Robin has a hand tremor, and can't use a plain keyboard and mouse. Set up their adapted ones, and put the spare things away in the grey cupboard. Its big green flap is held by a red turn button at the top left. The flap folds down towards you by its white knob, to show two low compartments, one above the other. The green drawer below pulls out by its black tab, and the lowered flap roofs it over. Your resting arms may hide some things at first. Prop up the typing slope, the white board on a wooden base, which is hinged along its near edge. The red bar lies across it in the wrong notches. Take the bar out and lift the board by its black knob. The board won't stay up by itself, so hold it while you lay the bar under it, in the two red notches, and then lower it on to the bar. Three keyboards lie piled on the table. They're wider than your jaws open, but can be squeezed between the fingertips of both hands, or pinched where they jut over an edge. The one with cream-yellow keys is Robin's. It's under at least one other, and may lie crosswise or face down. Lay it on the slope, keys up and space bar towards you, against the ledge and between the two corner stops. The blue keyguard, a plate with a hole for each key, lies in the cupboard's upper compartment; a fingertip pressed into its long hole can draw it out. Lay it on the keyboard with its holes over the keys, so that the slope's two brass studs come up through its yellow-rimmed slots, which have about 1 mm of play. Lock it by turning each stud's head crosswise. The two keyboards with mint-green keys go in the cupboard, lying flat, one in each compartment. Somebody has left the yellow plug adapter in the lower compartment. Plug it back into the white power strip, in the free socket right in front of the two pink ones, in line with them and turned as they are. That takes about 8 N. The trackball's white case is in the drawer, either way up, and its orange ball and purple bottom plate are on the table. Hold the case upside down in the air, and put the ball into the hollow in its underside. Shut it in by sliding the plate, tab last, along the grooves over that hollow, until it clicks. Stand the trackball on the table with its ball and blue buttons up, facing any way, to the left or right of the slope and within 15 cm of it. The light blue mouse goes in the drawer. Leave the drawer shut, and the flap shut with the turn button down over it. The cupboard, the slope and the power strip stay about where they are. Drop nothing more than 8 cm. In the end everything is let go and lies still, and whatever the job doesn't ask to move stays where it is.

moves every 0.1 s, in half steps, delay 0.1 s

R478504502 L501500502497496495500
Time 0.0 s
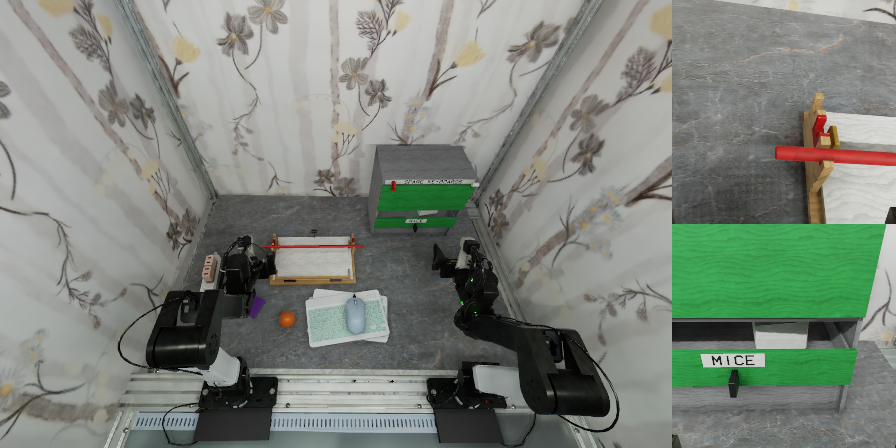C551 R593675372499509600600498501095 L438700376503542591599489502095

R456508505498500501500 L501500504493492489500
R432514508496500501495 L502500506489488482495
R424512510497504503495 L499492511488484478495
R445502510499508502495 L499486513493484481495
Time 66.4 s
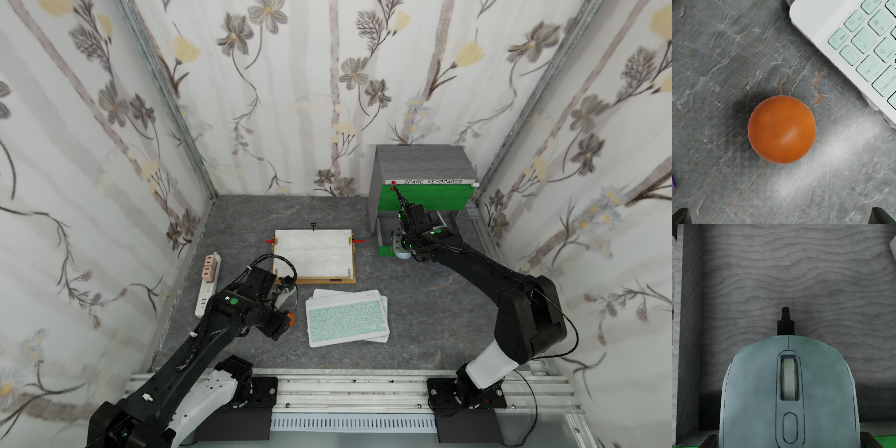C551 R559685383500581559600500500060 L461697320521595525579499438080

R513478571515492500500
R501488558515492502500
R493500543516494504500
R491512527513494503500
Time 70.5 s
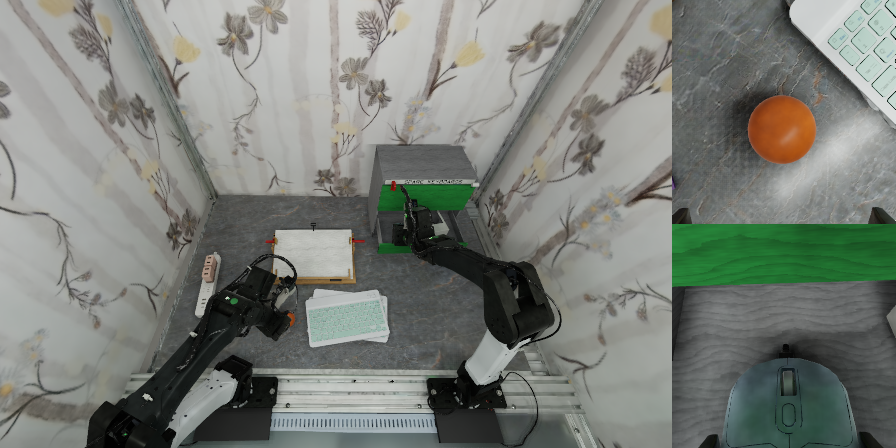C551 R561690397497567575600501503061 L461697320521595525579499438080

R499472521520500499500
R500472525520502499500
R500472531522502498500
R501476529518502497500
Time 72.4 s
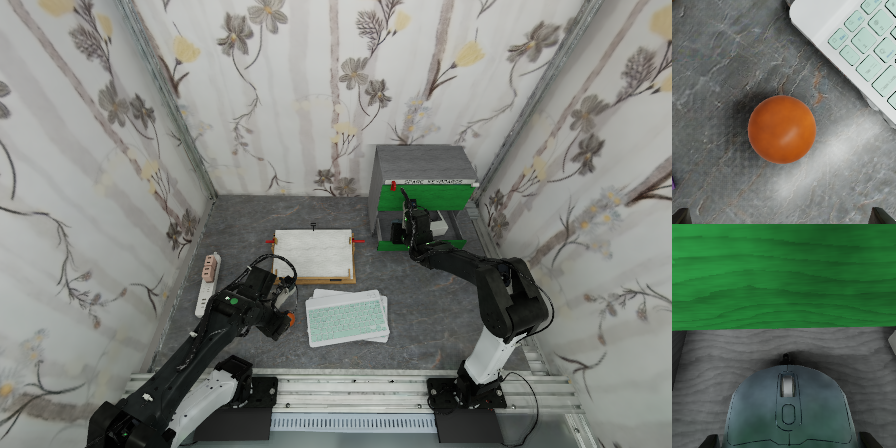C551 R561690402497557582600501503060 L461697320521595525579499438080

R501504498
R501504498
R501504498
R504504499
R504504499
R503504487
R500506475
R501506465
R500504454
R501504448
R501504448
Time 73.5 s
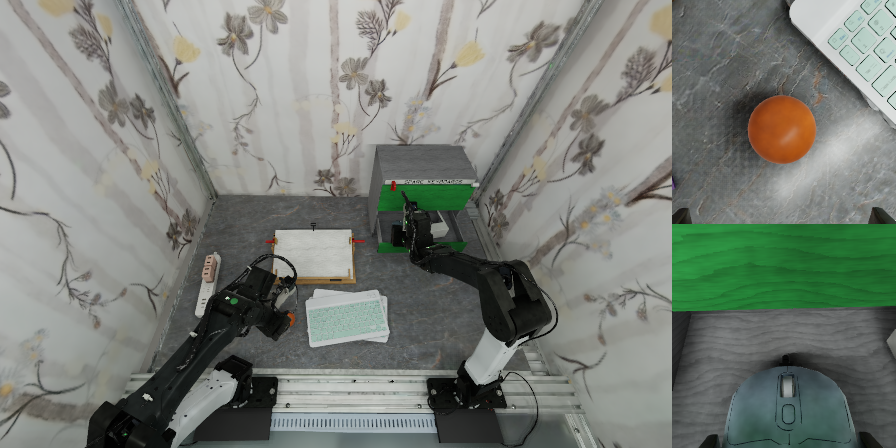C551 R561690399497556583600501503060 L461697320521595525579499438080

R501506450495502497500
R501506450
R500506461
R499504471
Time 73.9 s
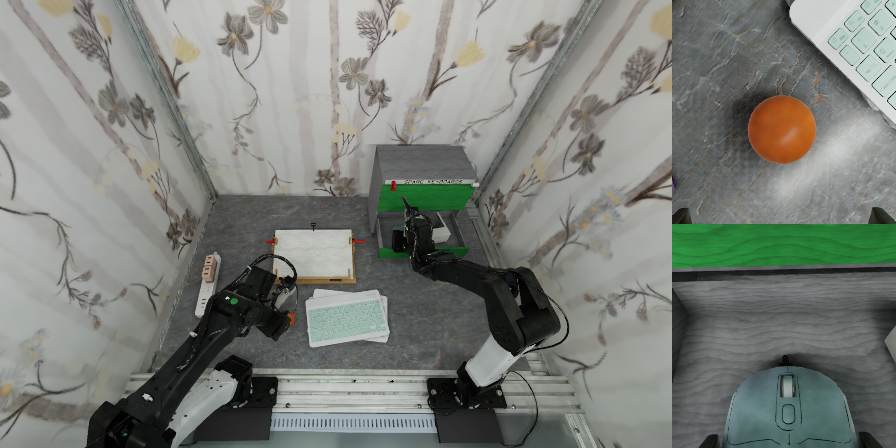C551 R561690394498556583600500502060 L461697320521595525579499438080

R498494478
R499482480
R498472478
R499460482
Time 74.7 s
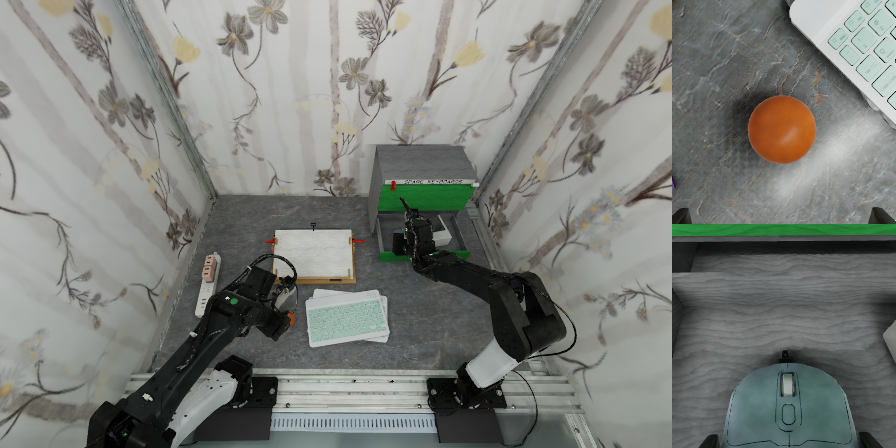C551 R562690391500560580600498502060 L461697320521595525579499438080

R498462523516500504500
R500464531518500504500
R498464538519500503500
R495464543522500505500
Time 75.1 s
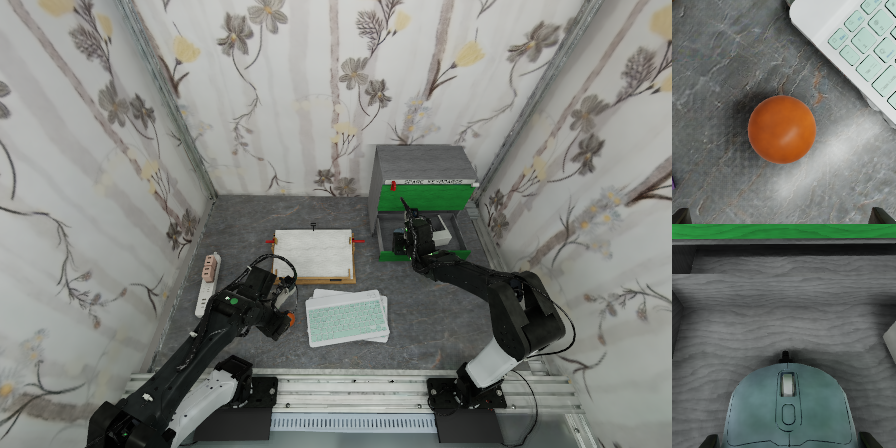C551 R562690391500559580600498502060 L461697320521595525579499438080

R495464535519498503500
R495464526516498504500
R494472518513498503500
R496478518513498503500
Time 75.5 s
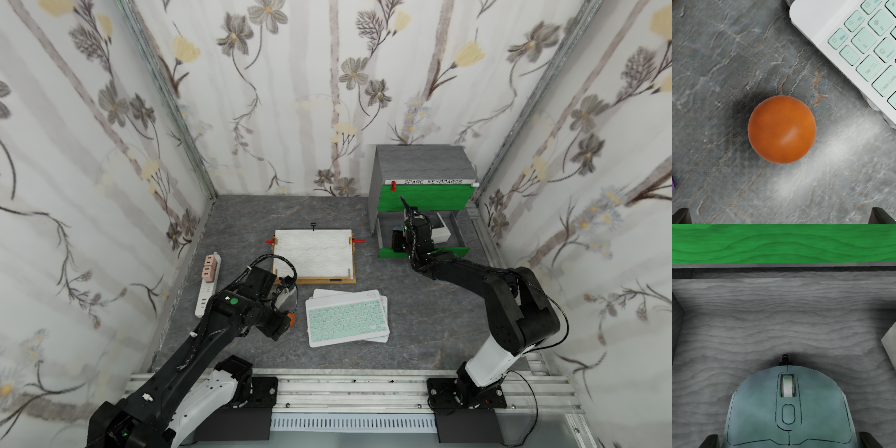C551 R562690394500557582600498502060 L461697320521595525579499438080

R496484518513498503500
R495490514511498503500
R496496509509498504500
R495502505507498504500
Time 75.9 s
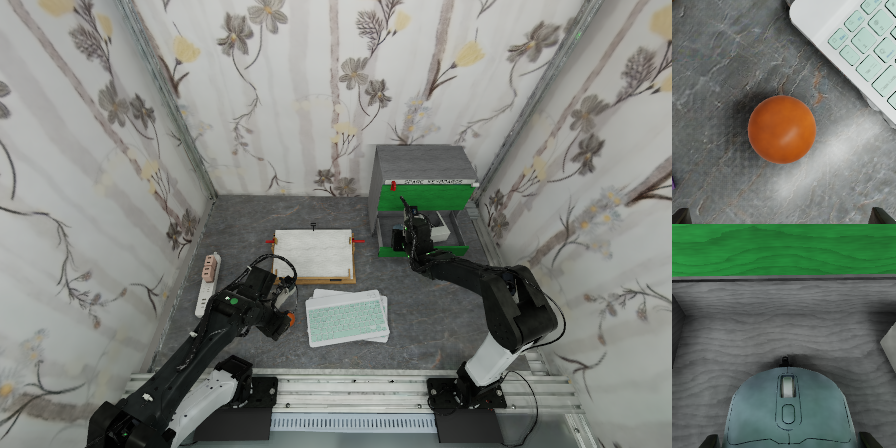C551 R562689396500554584600498501060 L461697320521595525579499438080

R495502503505498503500
R496502501
R496502499
R496502499
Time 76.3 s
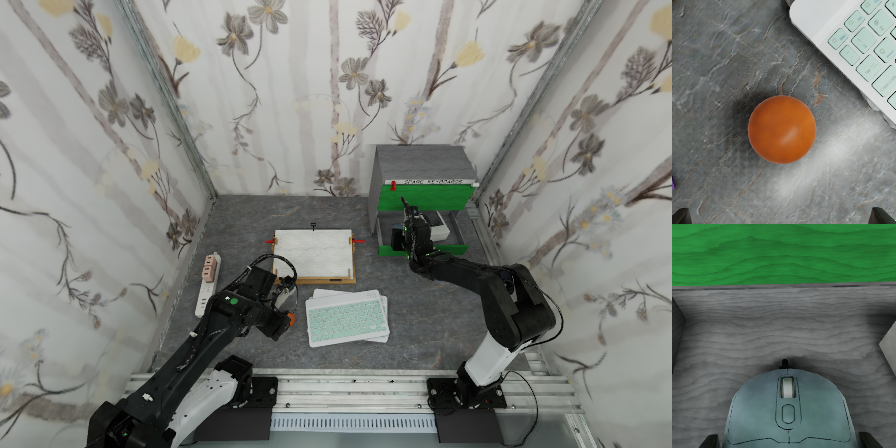C551 R562689397500552585600499501060 L461697320521595525579499438080

R495502497
R495504497
R497502497
R497502497
R498502499
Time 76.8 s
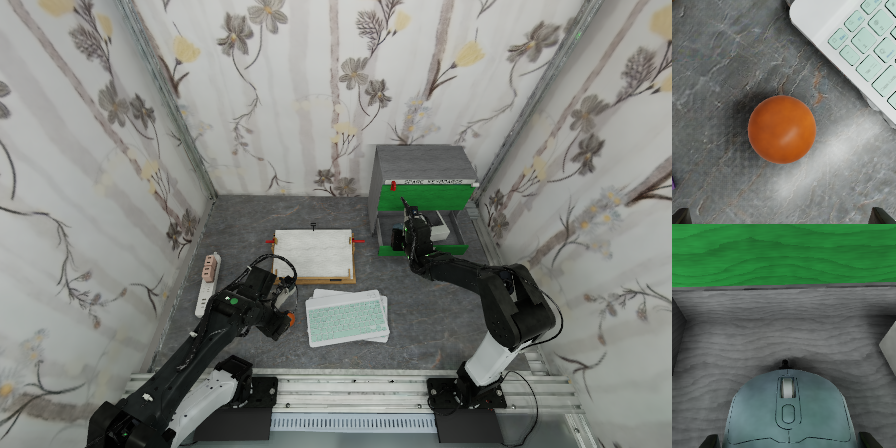C551 R562689397500552586600499501060 L461697320521595525579499438080

R498502499
R498502499
R497502497
R498502499
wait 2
R496502486
R495502474
R497500464496498501500
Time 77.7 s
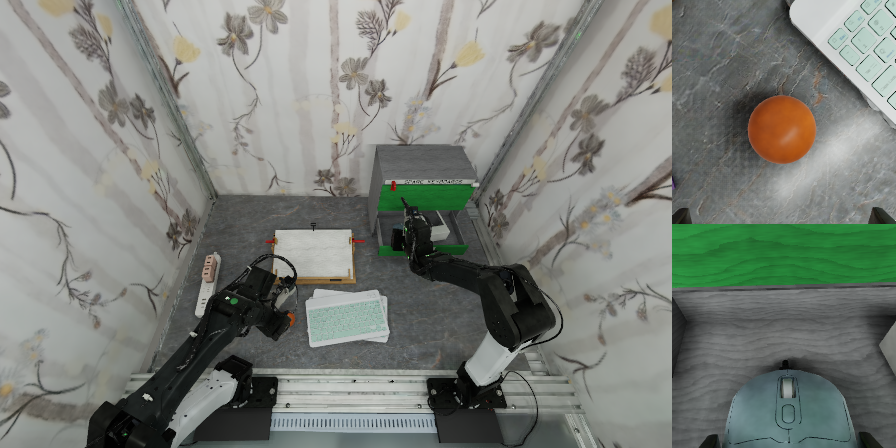C551 R562689397500551586600499501060 L461697320521595525579499438080

R499500457
R500500467
R500488477
R498476486499502498500
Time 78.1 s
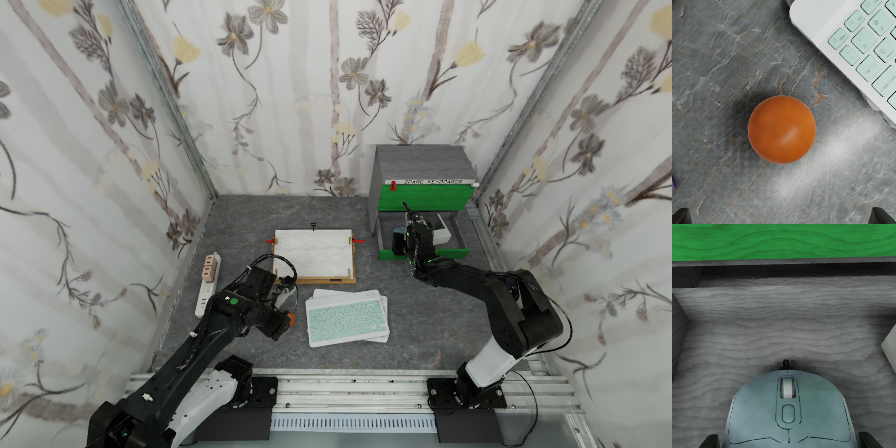C551 R562689393498551586600500502060 L461697320521595525579499438080

R499466488502502499500
R498454492506502500500
R499454496508502500500
R498456501509502502500
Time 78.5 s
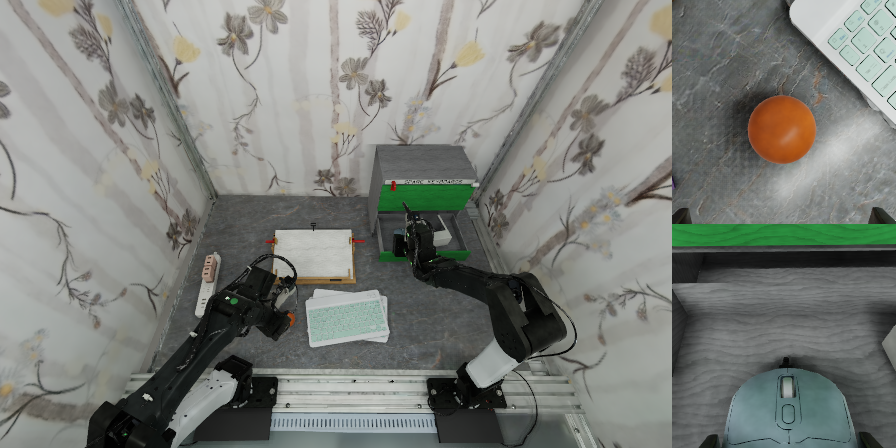C551 R562690391499554584600499503060 L461697320521595525579499438080

R499458502511502501500
R499458504511502501500
R499458504511502501500
R499456504511502501500
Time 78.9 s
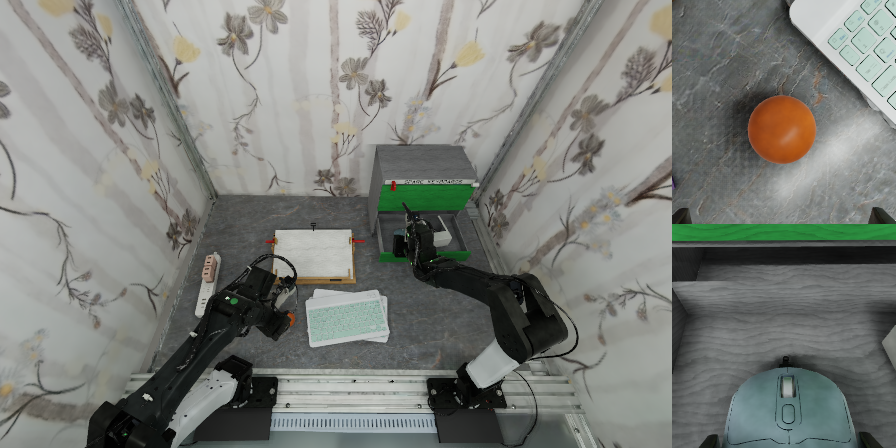C551 R562690390499555584600498503060 L461697320521595525579499438080

R497458505511502503500
R496460509513502503500
R495460514514502505500
R496462516516502504500
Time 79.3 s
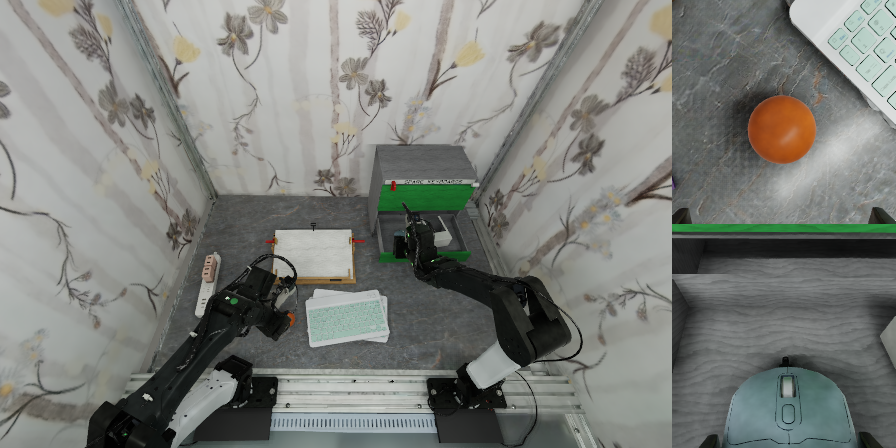C551 R562689389499556583600498503060 L461697320521595525579499438080

R498462517514502505500
R498464517514502505500
R498466517514502505500
R498468515514502505500
R497474513511502503500
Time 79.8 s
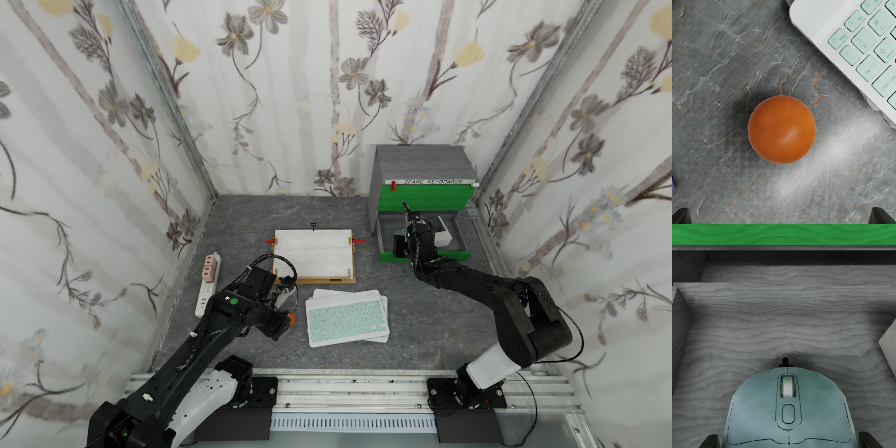C551 R562687389498554584600498503060 L461697320521595525579499438080

R499480511507502502500
R500488506
R499494504
hold
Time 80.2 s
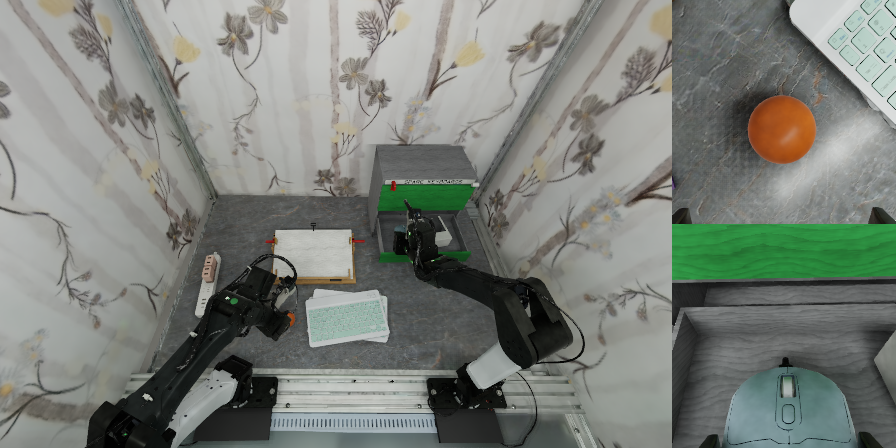C551 R561684391499551586600499502060 L461697320521595525579499438080

hold
hold
R501504510500500500500
R501508520502500499500
R501512527504500501500
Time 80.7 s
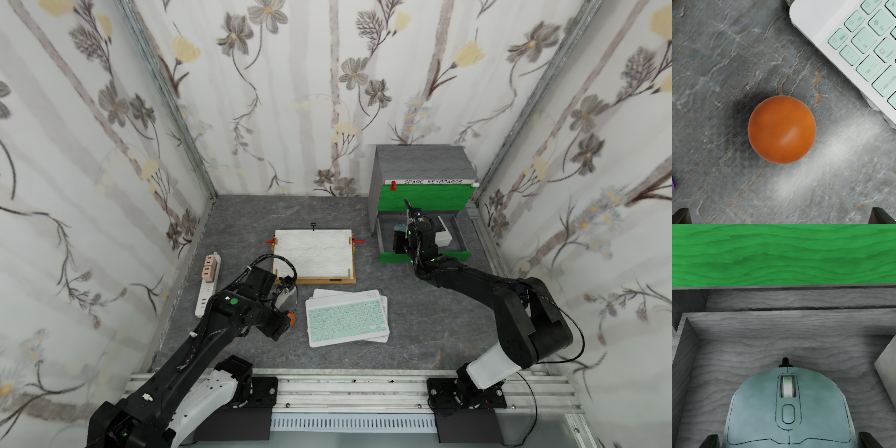C551 R561683391498550587600500502060 L461697320521595525579499438080

R501522529
R499530521
R502532514
R503532512499498498500
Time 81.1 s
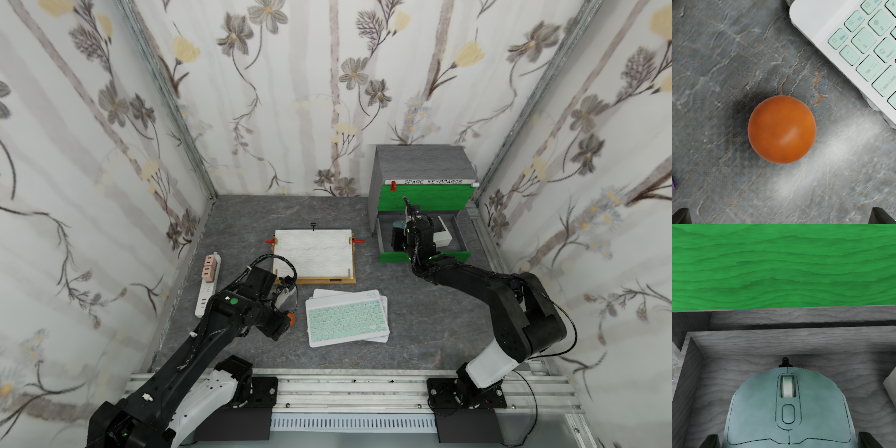C551 R560683394498547588600501502060 L461697320521595525579499438080

R504532507
R505540505
R506546498493498498500
R505552497493498496500
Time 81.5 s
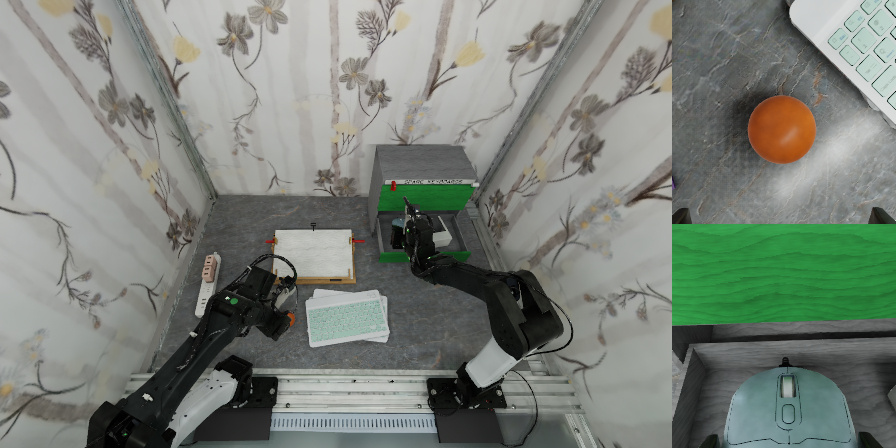C551 R560683396498544590600501502060 L461697320521595525579499438080

R507554494491498496500
R508552492489498497500
R508552490489498497500
R508550490489498497500
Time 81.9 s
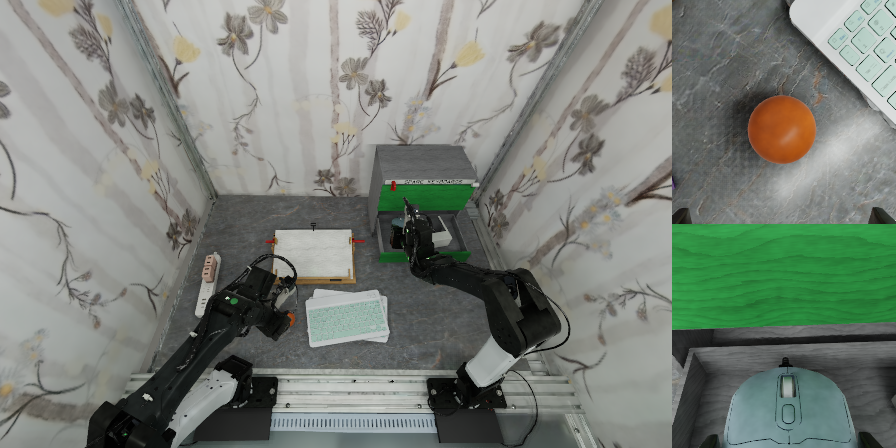C551 R559683397497543590600502502060 L461697320521595525579499438080

R508550490489498497500
R508550490488498495500
R508546490489498497500
R502530493493498498500
R499512498
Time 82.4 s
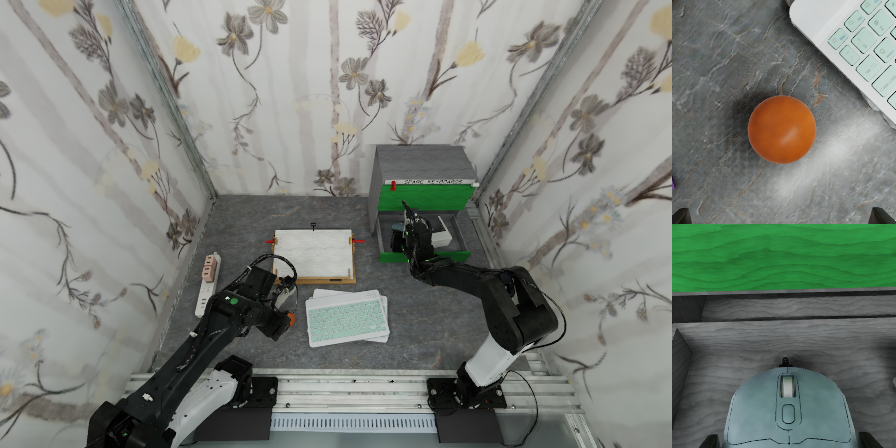C551 R561689395498547588600500502060 L461697320521595525579499438080

hold
hold
hold
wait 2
R500498500500500500522
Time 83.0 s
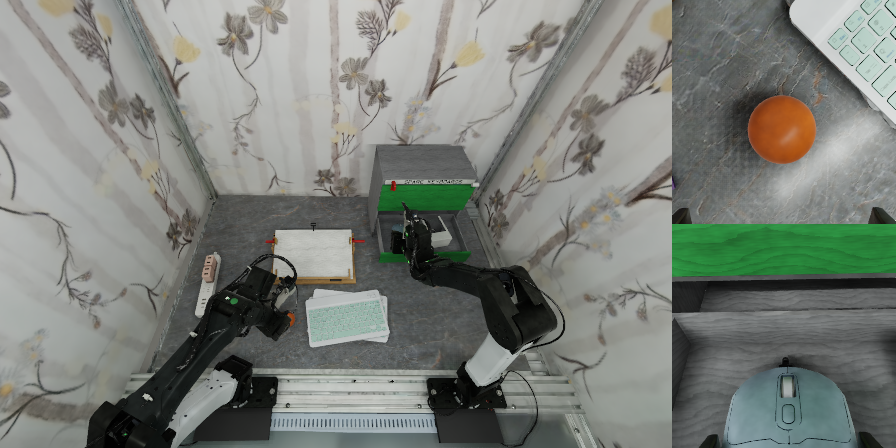C551 R561690395497548588600500503060 L461697320521595525579499438080

R500498500500500500522
R500498500500500500515
hold
hold
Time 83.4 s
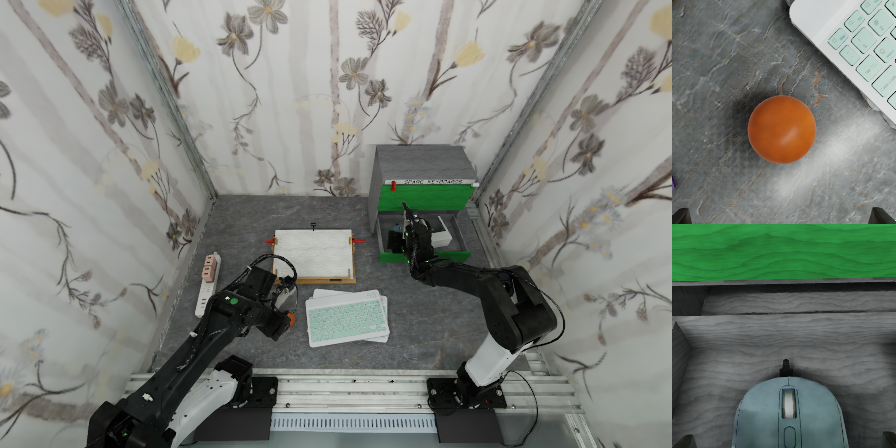C551 R560689395497547588600500503082 L461697320521595525579499438080

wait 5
R500482475
R498464453
R504456451
R511456462500500500500
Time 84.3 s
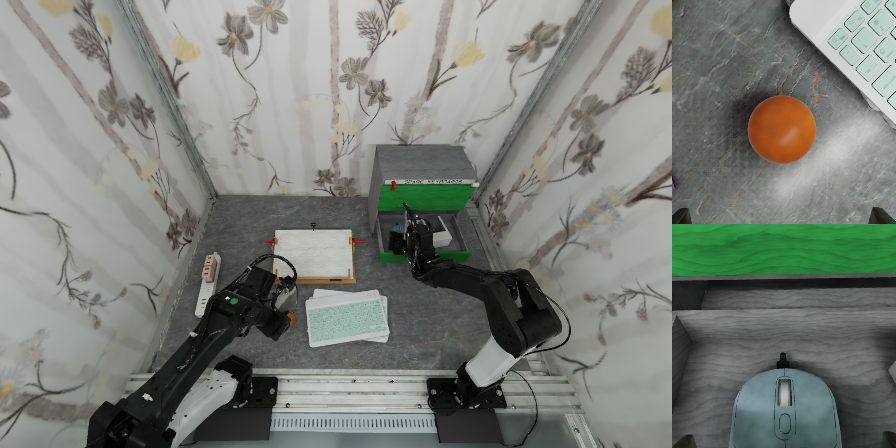C551 R561687393497548588600500503082 L461697320521595525579499438080

R520472472498498499505
R530486471493496498505
R552488468493490498508
R572482469493488498505
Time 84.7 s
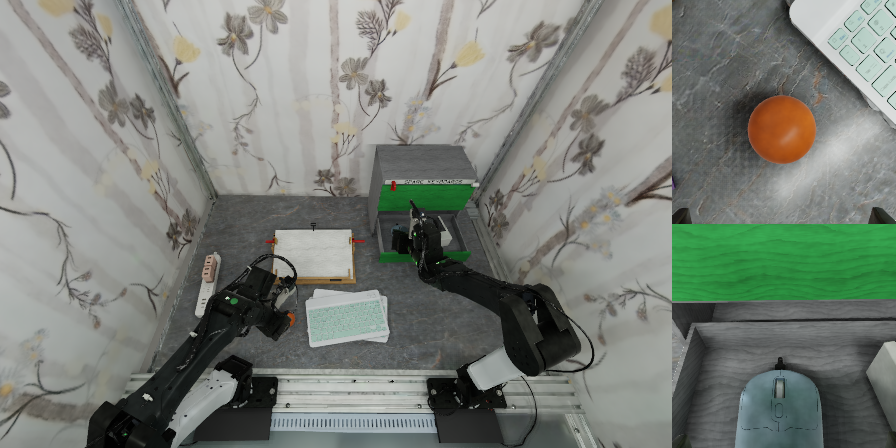C551 R563680389496547588600500505087 L461697320521595525579499438080

R555490473495488497500
R550498477495484497500
R549510475493478498500
R559514474491478498500
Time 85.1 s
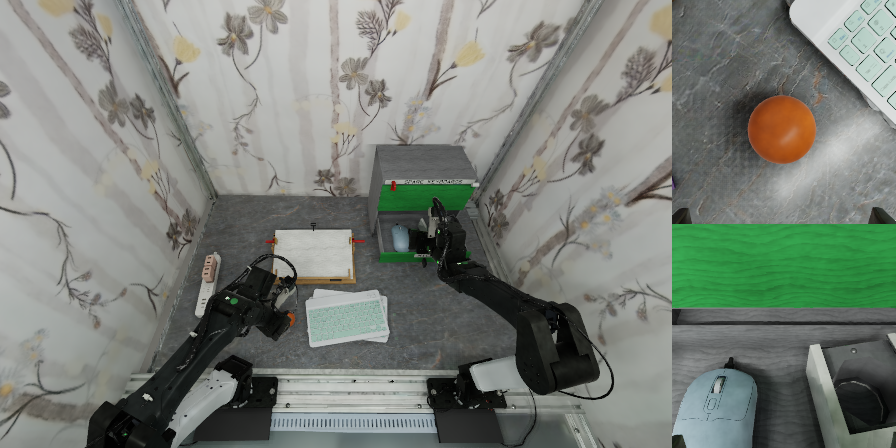C551 R576677387493548587600500508091 L461697320521595525579499438080

R562506477494480500500
R538502480496478499500
R522504480496478501500
R511502480498480501500
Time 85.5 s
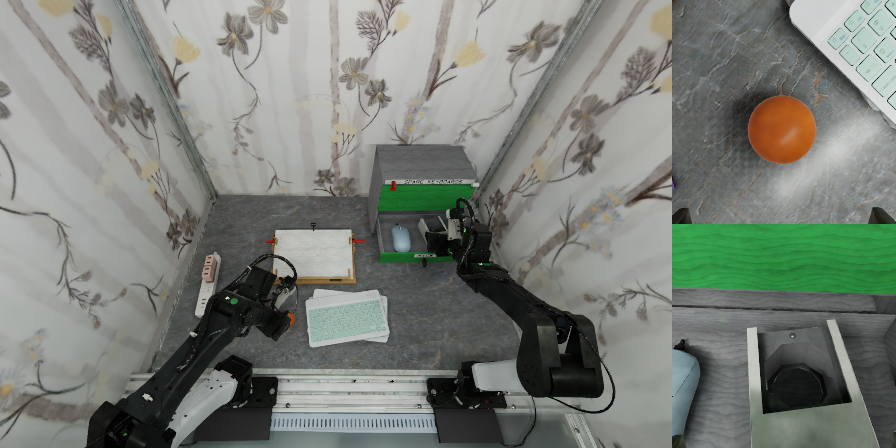C551 R589678385492550586599499510091 L461697320521595525579499438080

R504500484498484501500
R507498486500488500500
R505498486500488500500
R507496488500490500500
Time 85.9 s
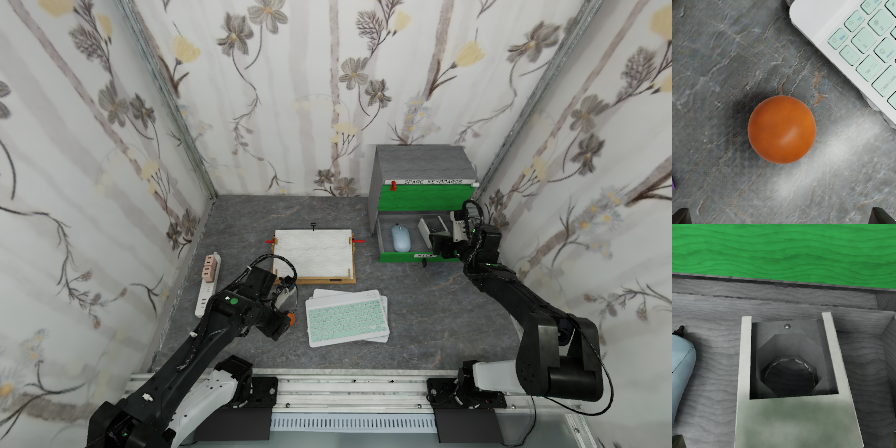C551 R592678384487551585599499516091 L461697320521595525579499438080

R507494488501492502500
R505492488501492502500
R508490490501492502500
R502490491501492502500
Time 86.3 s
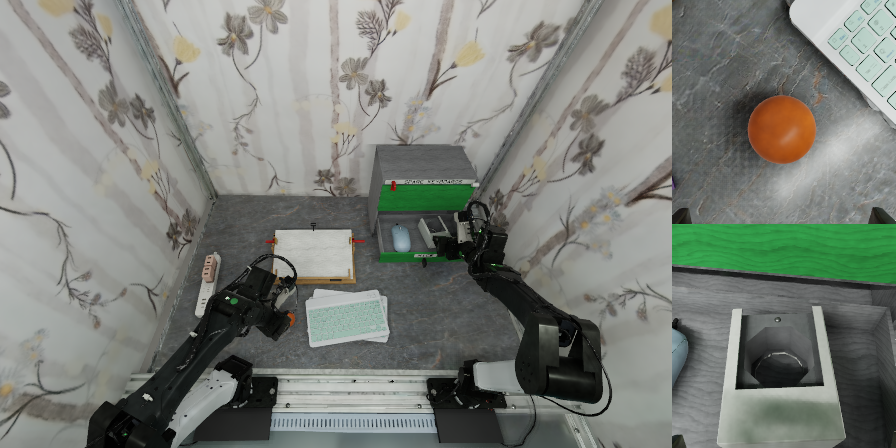C551 R595679383485552584598499518091 L461697320521595525579499438080

R496488493502494501500
R491486496502494501500
R491484496
R491486498
